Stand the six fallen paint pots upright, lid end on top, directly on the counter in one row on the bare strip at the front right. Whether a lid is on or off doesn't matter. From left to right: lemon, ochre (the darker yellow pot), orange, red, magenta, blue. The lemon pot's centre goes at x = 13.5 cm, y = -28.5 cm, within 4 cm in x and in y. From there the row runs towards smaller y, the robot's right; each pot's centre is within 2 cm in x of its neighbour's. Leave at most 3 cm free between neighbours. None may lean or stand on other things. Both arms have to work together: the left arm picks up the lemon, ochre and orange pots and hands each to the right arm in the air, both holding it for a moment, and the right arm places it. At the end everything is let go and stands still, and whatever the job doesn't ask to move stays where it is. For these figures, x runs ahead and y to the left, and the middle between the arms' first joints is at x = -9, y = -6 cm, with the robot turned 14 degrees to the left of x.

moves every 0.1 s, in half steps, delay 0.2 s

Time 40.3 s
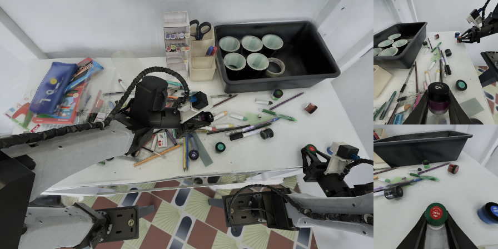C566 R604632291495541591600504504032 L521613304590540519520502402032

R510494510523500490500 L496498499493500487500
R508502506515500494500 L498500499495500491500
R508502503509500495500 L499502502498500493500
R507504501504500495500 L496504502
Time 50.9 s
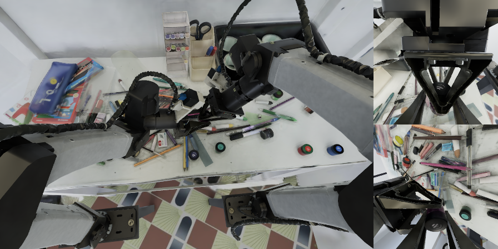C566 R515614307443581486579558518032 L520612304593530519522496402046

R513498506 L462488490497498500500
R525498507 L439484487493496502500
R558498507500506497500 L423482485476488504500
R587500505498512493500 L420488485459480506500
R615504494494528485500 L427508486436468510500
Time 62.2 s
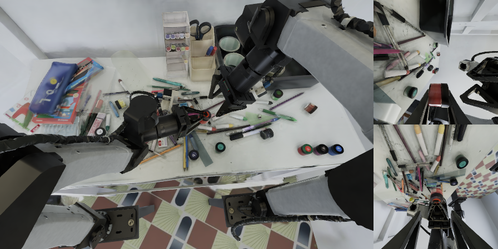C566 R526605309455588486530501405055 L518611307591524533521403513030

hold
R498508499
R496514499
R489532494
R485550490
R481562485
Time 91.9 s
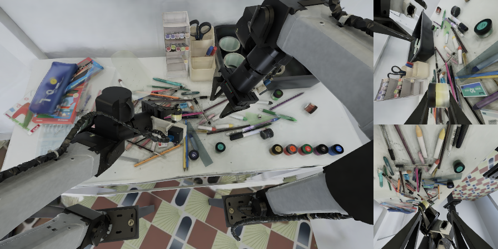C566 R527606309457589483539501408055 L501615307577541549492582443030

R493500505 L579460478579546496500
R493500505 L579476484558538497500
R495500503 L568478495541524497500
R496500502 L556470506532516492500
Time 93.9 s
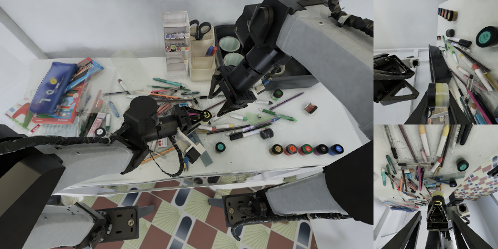C566 R526606310455588485537503407055 L519614304590521538482598489030

hold
R498508496
R497512495
R487528490
R482538491
R478544493
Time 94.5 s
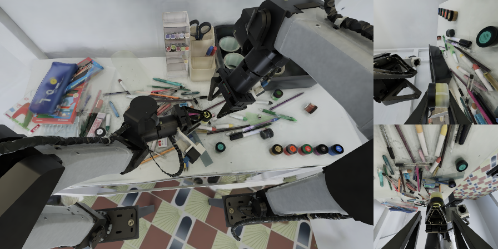C566 R526607309456588483538501407055 L519613304590521538482598489030

R476538499507502501500
R481522508510502503500
R486510512510502503500
R492500514510504503500
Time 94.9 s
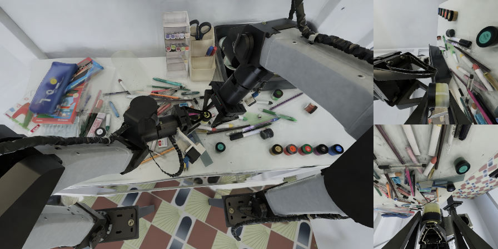C566 R522617305457588479539497408055 L519613304590521538482598489030

R494494511509502502500
R497492508508502503500
R499492504506502502500
R499492504506502502500
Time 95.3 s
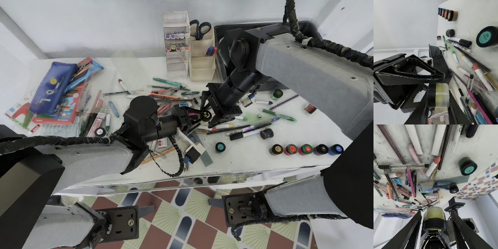C566 R521618306457588481538499408055 L519613304590521538482598489030

R500490503
R499490504
R500492503
hold
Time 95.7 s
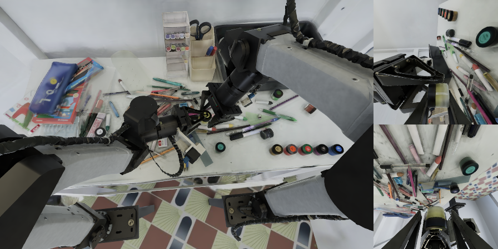C566 R521617307456588483538501407055 L519614304590521538482598489030

hold
hold
R502500501500500500460
R500500500500500500460
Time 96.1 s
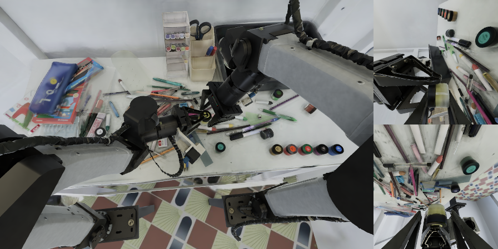C566 R521616307456588484538502407055 L519614304590521537482598489030

R500500500500500500463
R500500500500500500468
R500500500500500500468
R500500500500500500468
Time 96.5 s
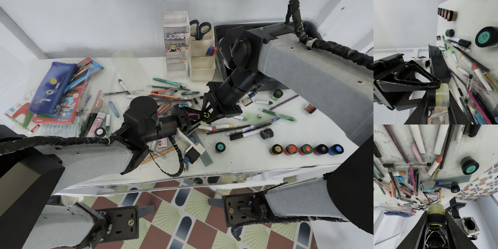C566 R521616307456588484538502407032 L519614304590521538481598489030

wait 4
R500500500500500500504 L500500500500500500518
L500500500500500500518
L500500500500500500512
hold
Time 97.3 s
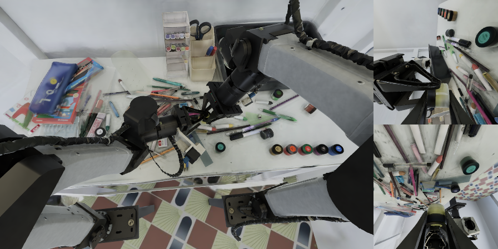C566 R521616307456588484538502407032 L519614304590521538481598489040

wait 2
L496500499
L491498495
R502500501 L469492488497500500500
R503500502 L451488482494500501500
R518498506 L436484480481492498500
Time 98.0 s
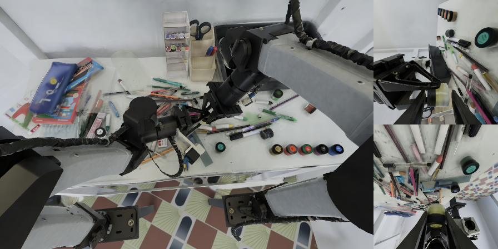C566 R521616307456588484538502407032 L518613303590522538481598489046

R530498511 L433486478467486497500
R556498513500504497500 L441494478442474495500
R572498509500508497500 L446502485422464492500
R584506490501518493500 L447512489408454491500
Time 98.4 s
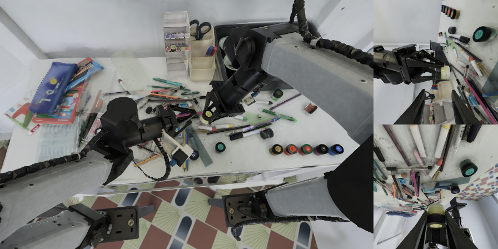C566 R524616308455588485536502407032 L508608302588522543485597483046

R592512471501528488500 L443520498401444490500
R596520453500536484500 L441514504400436487500
R597522454504542482500 L438508504403432487500
R599528459502548481500 L435508505406428487500
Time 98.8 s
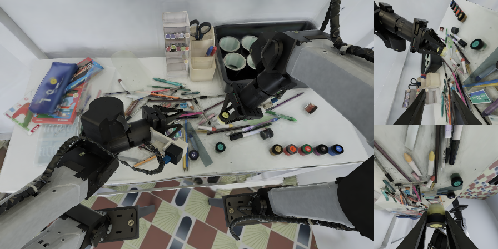C566 R538618306455589491523501403032 L501604298580534549497585447046

R599530459501550480500 L432508502409424486500
R599530461499552479500 L432506499412420486500
R601530460496552479500 L428504497417418485500
R595534460496548479500 L428500497423414485500
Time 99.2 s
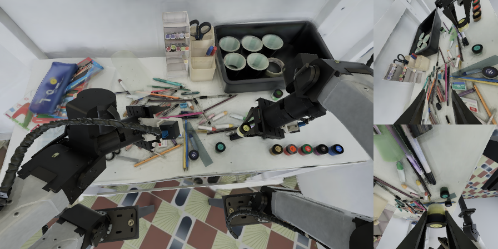C566 R553621297460592503496502400032 L494601299566551556524557421046

R589536461495544481500 L427496496427410486500
R566544471495532483500 L425494495433406485500
R550550481497522488500 L425490495437404486500
R530554491497510490500 L427496493445406489500
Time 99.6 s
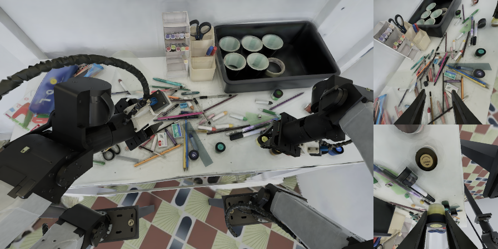C566 R568626289469594512468501405032 L486598299547567557558525423046

R520554501499504492500 L429498493448408492500
R516544505501500493500 L442500493461424495500
R515534507499500494500 L454500494471440498500
R513520506499500494500 L468502498483462499500
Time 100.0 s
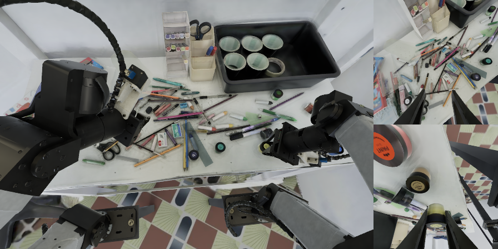C566 R571633286472595513462501408032 L477595299527579555587504451046

R512512504 L479500501489476501500
R510510500 L488498506496486502500
R508510496 L494494508499492502500
R508510493495500496500 L495492509500494503500
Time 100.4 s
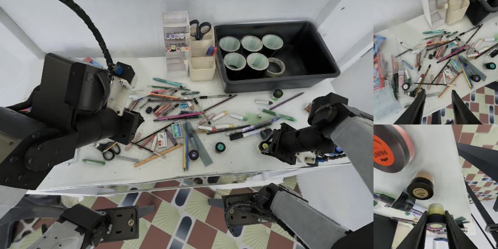C566 R572635288473595514462503408032 L473596297519584551594499467046

R508510493495500496500 L497492510
R507508495 L498494509
R505504497 L498496506
hold
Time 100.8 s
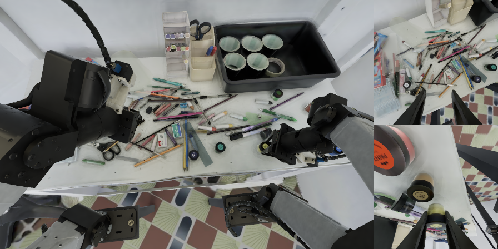C566 R572636287474596513461502408032 L472595298517584551595499470046

hold
hold
hold
hold
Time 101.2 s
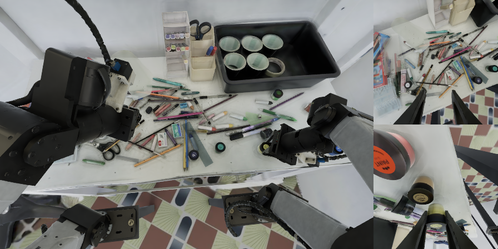C566 R573637287475596513461502408032 L472595299516584551596500471046

R498502499
R497504500
R499512502
R498516503
R498520503
R499520504
R502516507
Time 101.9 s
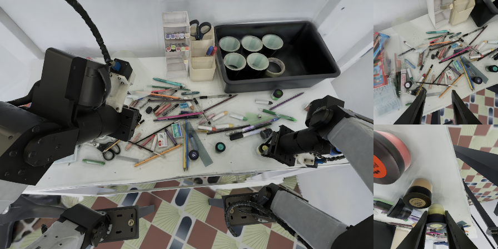C566 R572639286474596512461501408032 L472595299516584551596500471046

R502512507
R502506507
R501502506
R499500504
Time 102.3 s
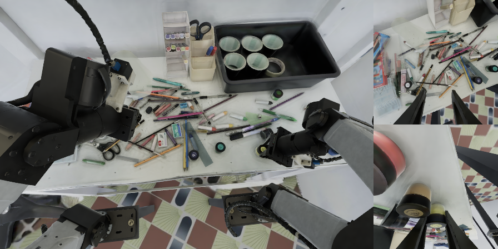C566 R572641286474596512461501408032 L472595299516584551596500471046

hold
hold
R499504502
R499506502
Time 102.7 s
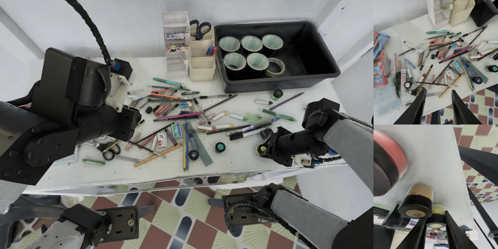C566 R573641287475596513461502408032 L472595299516584551596500471046

R500508500
R500500500
R500500500
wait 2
R499500502500500500524
R499500502500500500524
R502500501500500500515
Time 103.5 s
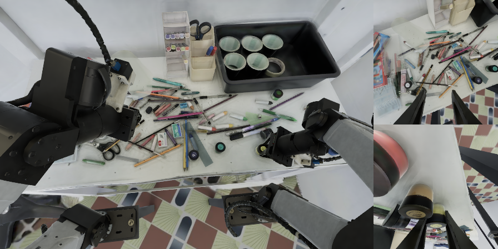C566 R573641287475596513461502408040 L472595299516584551596500471046

hold
hold
hold
R499496502
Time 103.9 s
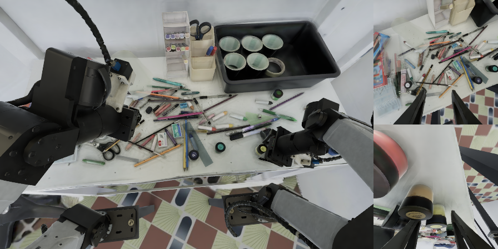C566 R573642287475596513461502408055 L472595299516584551596500471046

R499492502
R500476503
R500458503
R502428504502498497500
R505406504501496496500
R514396498498482483500
R523394490491472473500
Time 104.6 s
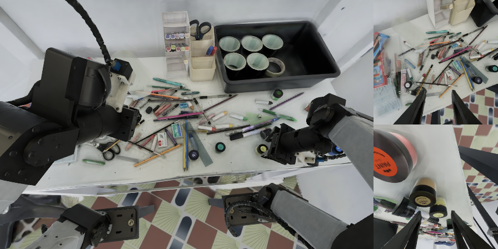C566 R574633289476596515461505408055 L472595299516584551596500471046

R537398486486456456500
R551400484483446444500
R561406484481442437500
R566410484480442435500
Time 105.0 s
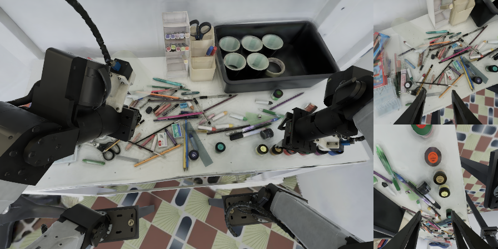C566 R579616292491599512479510403055 L472595299516584551596500471046

R558430482481454447500
R546446483482464458500
R532470485485478473500
R521482489489486481500
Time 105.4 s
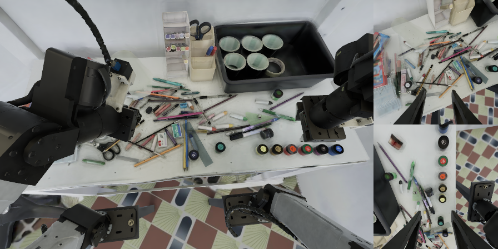C566 R586604293516599507505506400055 L472595299516584551596500471046

R513488493494492488500
R510488497497494490500
R508488499498496493500
R507490501499498494500
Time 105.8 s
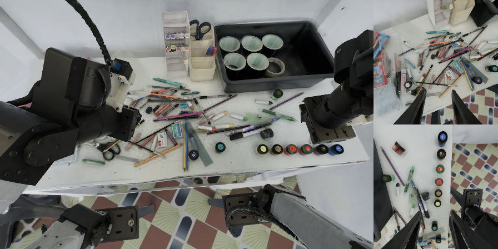C566 R588603292520598504510502401055 L472595299516584551596500471046

R504490501
R504494501
hold
hold
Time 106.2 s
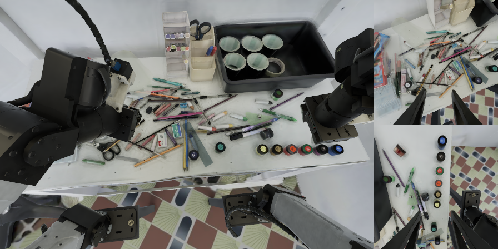C566 R589602292523597503511501401055 L472595299516584551596500471046

hold
hold
hold
hold
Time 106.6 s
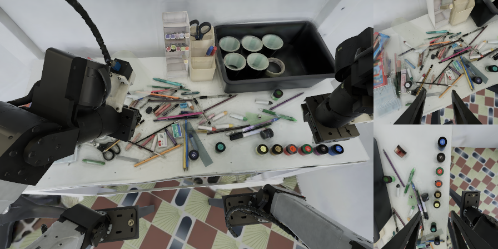C566 R589601292523597503512501401055 L472595299516584551596500471046

hold
hold
hold
hold
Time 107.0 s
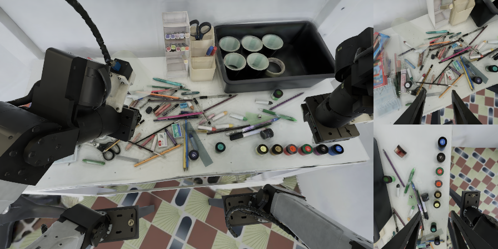C566 R589601292523597503512501401055 L472595299516584551596500471046

hold
hold
hold
hold
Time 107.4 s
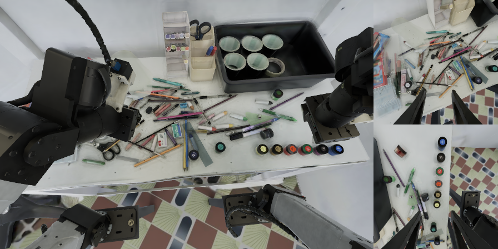C566 R589601292523597503512501401055 L472595299516584551596500471046

done
